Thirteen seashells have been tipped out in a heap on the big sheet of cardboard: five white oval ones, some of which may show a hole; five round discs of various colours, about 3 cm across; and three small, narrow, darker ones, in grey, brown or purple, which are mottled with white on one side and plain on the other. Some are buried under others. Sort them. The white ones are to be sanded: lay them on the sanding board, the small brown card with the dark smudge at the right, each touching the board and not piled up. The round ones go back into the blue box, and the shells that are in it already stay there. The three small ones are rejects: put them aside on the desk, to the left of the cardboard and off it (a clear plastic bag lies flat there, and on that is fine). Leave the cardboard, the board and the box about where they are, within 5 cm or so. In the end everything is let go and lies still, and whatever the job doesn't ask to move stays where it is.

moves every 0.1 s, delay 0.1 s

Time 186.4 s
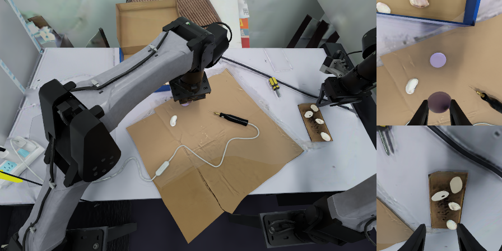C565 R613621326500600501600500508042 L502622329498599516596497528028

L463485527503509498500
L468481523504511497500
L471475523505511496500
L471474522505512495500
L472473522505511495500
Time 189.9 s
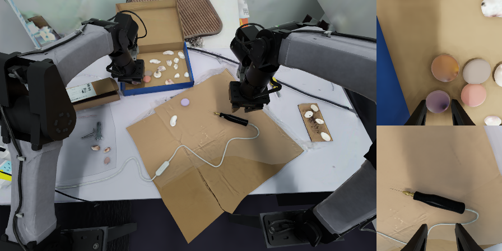C565 R543624321500600500600500497037 L455640359503598522600497499036

R468493499500504501500 L502496501
R468494496499504500500 L502496501
R467494495498505500500 L503496501
R460494497498505500500 L503496501
R470495495498504500500 L503496501
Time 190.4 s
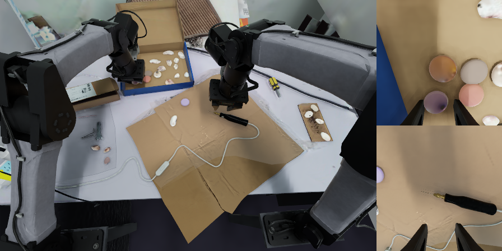C565 R528624322499600502600502493037 L455640359503597522600497498039

R471494493498504499500 L503481501
R470494493497505499500 L503467501
R461494495498505499500 L503453501
R472495493497504499500 L502455501
R472496490497504498500 L498455494
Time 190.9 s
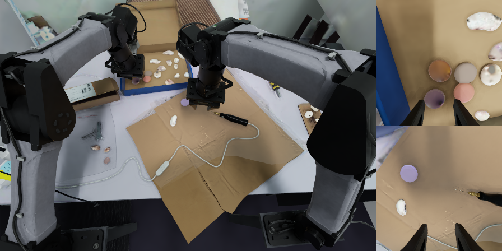C565 R513624322498600503600503491037 L456634362505596526600496497039

R472495491497504498500 L493457487497500499500
R463495494497505499500 L491449486
R474496492497503498500 L491456489
R477504489496503498500 L481458486
R481511489496504497500 L472465479
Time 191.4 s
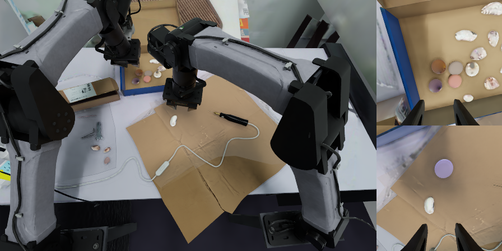C565 R498624321497600503599504488037 L455621363506596527600495497039

R476515492497504498500 L468462477
R482512493497503498500 L474462481
R490508492497502498500 L479464482
R498504494498502499500 L484471481
R502503496 L485476481497502500500
